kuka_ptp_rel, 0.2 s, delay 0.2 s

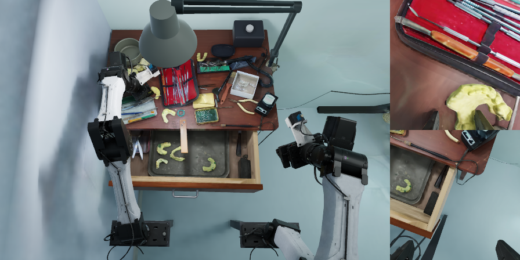R joints -17 71 68 -66 -14 -34, 268 -264 190, 40 14 -91, 35 -94 0, 85. L joints 9 150 134 -59 27 59, 563 239 15, 29 -41 -86, -81 -59 1, 38. Camera 72 25 916, 33 2 -94, 1 -100 -1

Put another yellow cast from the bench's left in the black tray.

R: GRIP(85.4)
L: PTP_REL {A1 -0.02, A2 0.20, A3 0.31, A4 -0.01, A5 0.03, A6 0.02}
L: GRIP(33.5)
